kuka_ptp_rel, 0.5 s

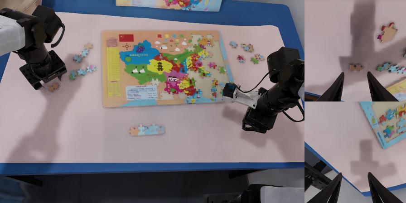R joints -8 85 58 -65 0 -65, 235 -373 83, -2 0 -100, 83 -55 -1, 60. L joints -19 122 92 -61 1 -58, 377 207 31, -1 -1 -100, 62 -79 0, 53. Camera 15 0 700, 41 -13 -90, -5 -99 12

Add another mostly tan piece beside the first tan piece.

R: PTP_REL {A1 -3.37, A2 0.92, A3 -1.57, A4 2.82, A5 -0.02, A6 -1.43}
R: GRIP(59.6)
L: GRIP(53.0)
